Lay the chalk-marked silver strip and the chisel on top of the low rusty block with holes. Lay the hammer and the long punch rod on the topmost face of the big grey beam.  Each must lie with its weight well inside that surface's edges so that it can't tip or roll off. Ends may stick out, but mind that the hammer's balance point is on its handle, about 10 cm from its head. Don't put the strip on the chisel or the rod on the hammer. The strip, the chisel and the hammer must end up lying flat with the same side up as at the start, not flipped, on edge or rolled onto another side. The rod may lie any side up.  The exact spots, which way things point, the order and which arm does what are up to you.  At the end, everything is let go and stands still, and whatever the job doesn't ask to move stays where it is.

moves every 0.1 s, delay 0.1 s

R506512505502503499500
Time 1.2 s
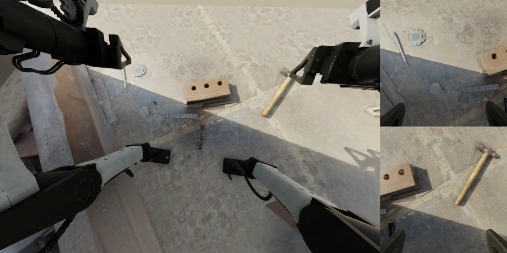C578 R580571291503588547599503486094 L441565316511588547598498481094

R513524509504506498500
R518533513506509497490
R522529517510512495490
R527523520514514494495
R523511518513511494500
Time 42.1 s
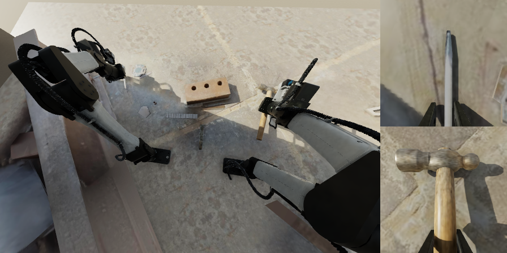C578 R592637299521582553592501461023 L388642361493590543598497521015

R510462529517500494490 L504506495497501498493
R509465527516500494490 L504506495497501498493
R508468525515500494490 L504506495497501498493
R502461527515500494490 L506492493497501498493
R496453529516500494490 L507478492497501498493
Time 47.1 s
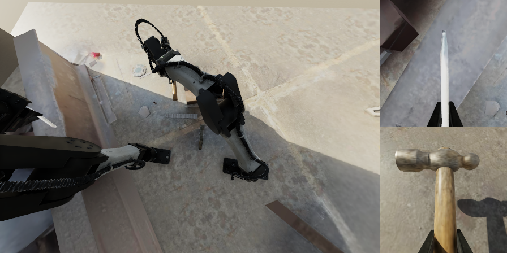C578 R475629356495574567600498510023 L369580276468593520550498587009

R488492511508504503490 L509479492505503506493
R488492510509504503490 L509479493504503506493
R487492510509504503490 L509479493504502506493
R487493510508504503490 L509479493504502506493
R487491511509504503490 L509479495504502506493
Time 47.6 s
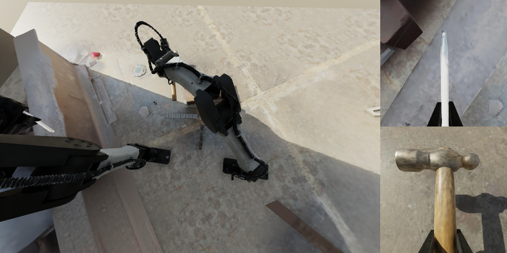C578 R473631356495574567600498510023 L367580272469593520549498587009

R489490510509504503490 L511479498504503506493
R491488509508504503490 L511478501504504506493
R492487509509504503490 L511478502505503506493
R492487509509504503490 L511478501505503506493
R492487509509504503490 L511478501505503506493
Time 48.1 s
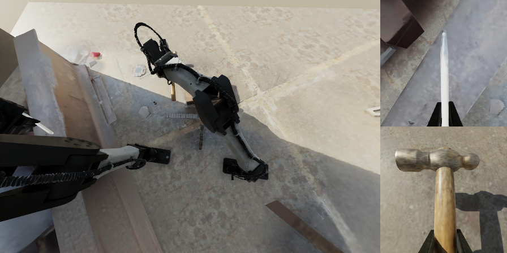C578 R472632357495574567599498510023 L367580271469593520549498587009

R492488509509504503490 L511478501504503507493
R492488509509504503490 L511478502504503507493
R492488509509504503490 L511478502504503507493
R492488509509504503490 L511478501504503507493
R492487509509504503490 L511478502504503507493
R492488509508504503490 L511478502504503507493
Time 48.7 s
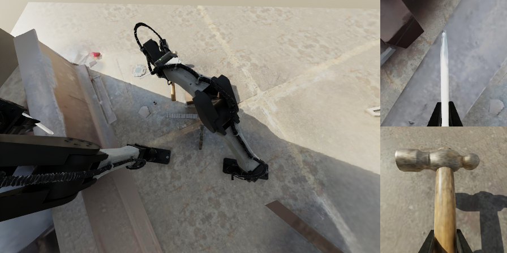C578 R472632356495574567600498509023 L367580271469593520549497587009

R492489509507503503490 L511478502504503507493
R494490509506502503490 L511478501504503507493
R495491509506502503490 L511478502504503507493
R496491508506502503490 L510480501504503506493
R496491508506502503490 L508484502503502505493
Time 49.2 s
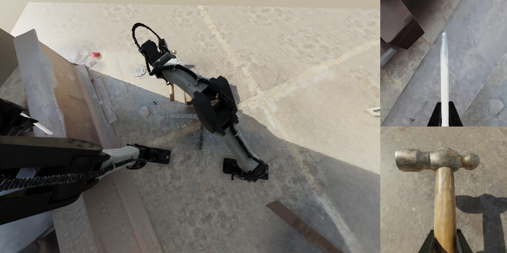C578 R471631357496572569600498508023 L368578271467592521549498587009

R496491508506502503490 L507485502503502504493
R496491508505502503490 L507485502503502504493
R496492508505502503490 L507485502503502504493
R496492507505502502490 L507485502503502504493
R496493507505501502490 L507485502503502504493
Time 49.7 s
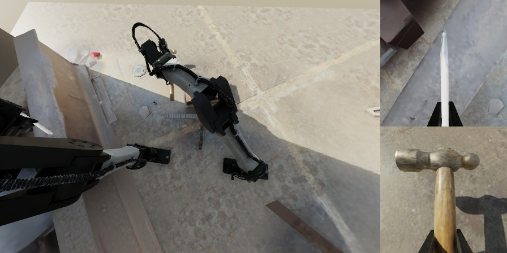C578 R472631357496572569600498507023 L368578271467592521549497587009

R495493507504501503490 L506485502503502504493
R495493506504501503490 L506485502503502504493
R495493506504501502490 L506485502503502505493
R495493506504501502490 L506485503503502505493
R495499506504501502490 L506485503503502505493
R495505506503501502490 L506485502503502505493
R495514505502501502490 L503488498503502505493
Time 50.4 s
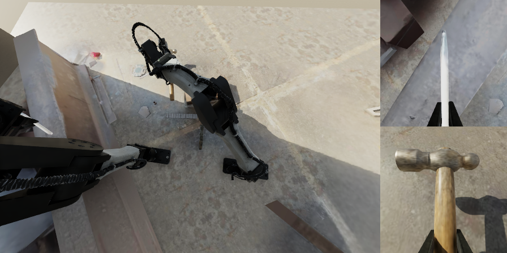C578 R471631357497571570600498507023 L368578271468592521549497587009

R496522505 L500491494503502505493
R497526504 L498498492503502505493
R497527503 L496502491504502506493
R498523502 L496496496504503507493
R498521502 L495493501505503509493
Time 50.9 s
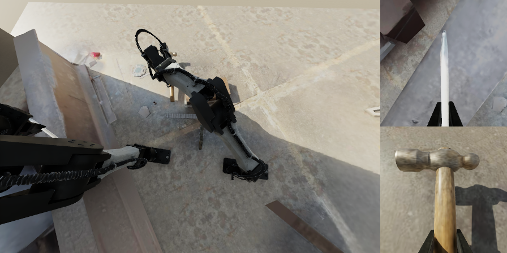C578 R471637358496571570600499506023 L369584267472594520548496587009

R499519501 L495492504504503510493
R499518502 L497495504504503509493
R499515501 L497494504504503508493
R499515501 L497496504503502506493
R499517501 L498499504503502505493
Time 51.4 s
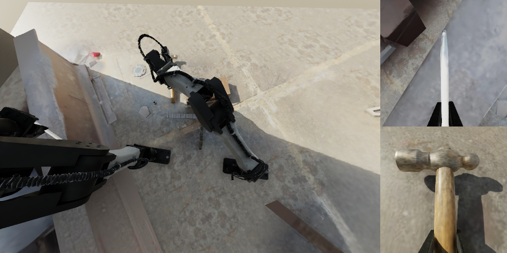C578 R471641358496571570600499506023 L368586267468592522549497587009

R499519501 L499501504503502504493
R499521501 L500503503502502503493
R499523501 L500505503502502502493
R499522501 L501505503
R499521501 L501505503
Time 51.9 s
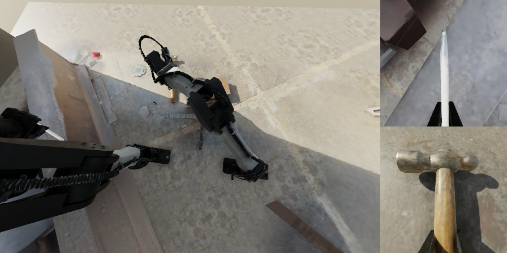C578 R471642358496571571600499506023 L367586267464591523550498587009

R499519501 L501505503
R499517500 L501505503
R500516500 L501505503
R500516500 L501505503
R500515500 L501505503
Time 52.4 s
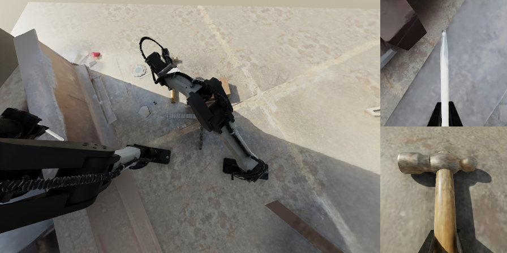C578 R471644359496570571600499506023 L367586267464590523550498587009

R500515500 L501505503
R500515500 L501505503
R500515500 L501505503
R500514500 L501505503
R500514500 L501505503
R501514499 L501505503
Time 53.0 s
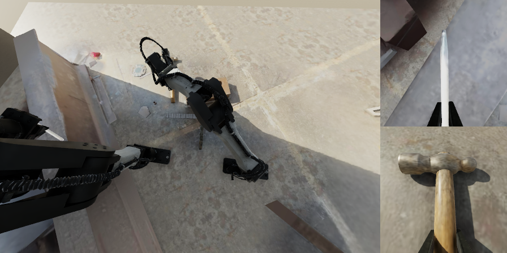C578 R470644359496570572600500506023 L367586267464590523550498587009

R501514499 L501505503
R501514499 L501505503
R501514499 L501505503
R501514499 L501505503
R501514499 L501505503
R501514498 L501505503
R502514498 L501505503
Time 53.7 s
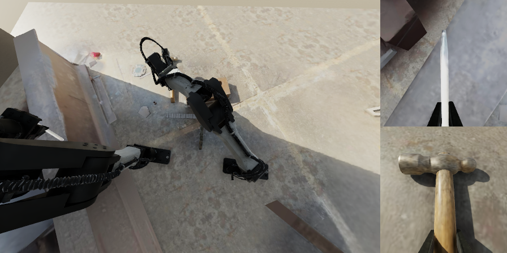C578 R470644359495569572600501506023 L367586267464590523550498587009

R502514497 L501505503
R502514497 L501505503
R502514497498500499540 L501502503
R502514497498500499540 L501498503
R503502495497500498535 L501496503501502499527
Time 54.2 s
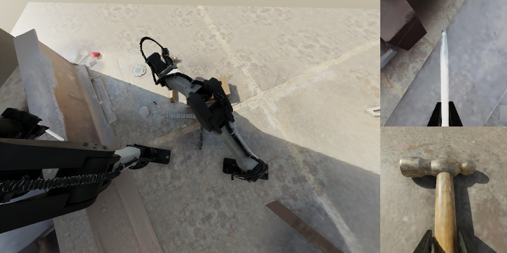C578 R469643361494567574600502505045 L367586267464590523550498587009

R506495490493499495506 L501494503501502499527
R511479479490499495500 L501480502501502500520
R514461471488499495500 L501467500
R518465461486499494500 L510459509501503502500
R518471457486499495500 L521457517502505503500
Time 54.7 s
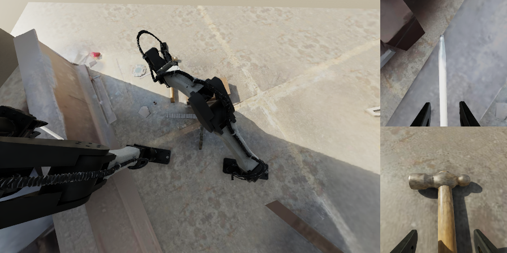C578 R469634361494565576600504504065 L366582268465591524551496586034

R519490455485499494500 L530466520502506501500
R521509453482499492500 L536476524502507501500
R523518453481499491500 L538481524503506503500
R524516453481499492500 L541483526503505504500
R520511460483498493500 L532485516503502504500
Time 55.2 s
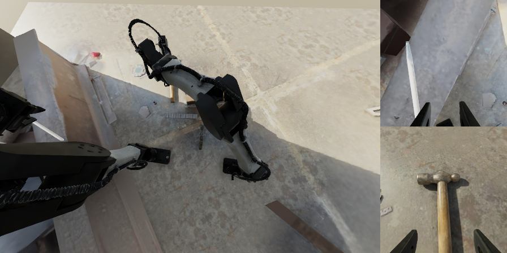C578 R472624352495568573600506502065 L376575279469590530561495579034

R518504461485498495500 L530489514503501504506
R518504458484498495500 L530492516503501503506
R520506453483498494500 L536492523503504504500
R517508458483498494500 L526488516504502505500
R518509457483498495500 L524488514505500506500
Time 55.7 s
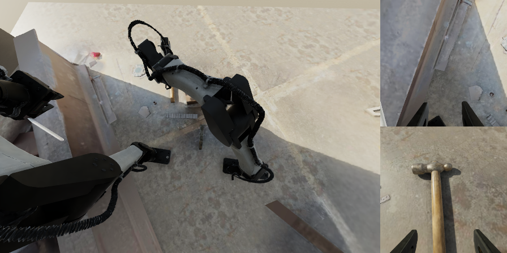C578 R475621345496571570600506499065 L389575289472590534569494572039

R520511455482498494500 L524488517505500506500
R523512450481498494500 L531488525506503506500
R519511456483497494500 L520486518507501506500
R520510456483497495496 L518485517507499506500
R521511454483498494500 L520485520508500507500
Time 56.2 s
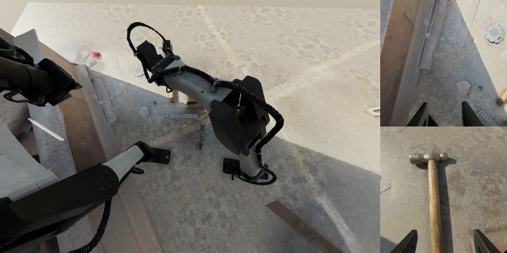C578 R477619338497574567600506498065 L400576298475590536575494566039

R524512450482498494500 L528484528509503507500
R521511456483498494500 L518485520509501506500
R521512455483498494500 L515485519509499506506
R523514454482498494500 L518486523508500506506
R526516448481498493500 L526487530508503506500
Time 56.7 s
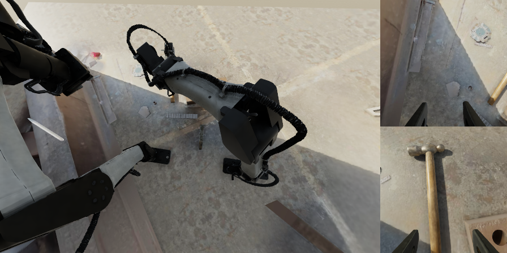C578 R480617331496577564600507497063 L411575306475588541580495560043

R523515454482498493500 L517488524508501504500
R523514454482498494500 L514487525509499504500
R525515453482499494500 L517485528510500504500
R529517448481499493500 L526485534510503505500
R525515453482498493500 L518483528509501504500
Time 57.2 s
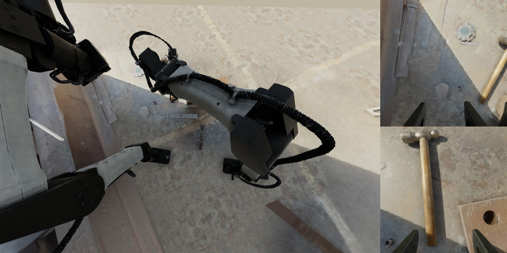C578 R483618323496581559600508495063 L422577315478587543585496553045

R525515453482498493500 L517480529511501504500
R526517452482498493500 L519477531512501504500
R530520447481499493500 L527478537513504504500
R527518453482499493500 L519480530512502503500
R526517453482499493495 L518484530512502502506
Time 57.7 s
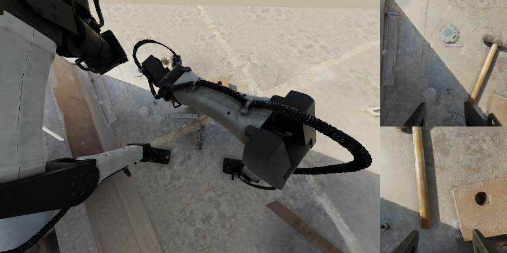C578 R486618315496584555600508494063 L433578325480586546590497544045

R527517452482499493495 L520486531512502503506
R530519446481499492500 L528489537512505503500
R528517452482498492500 L520488530512503502500
R528516453482499493500 L518492529513503502500
R530518452482499493500 L518496529513504502500
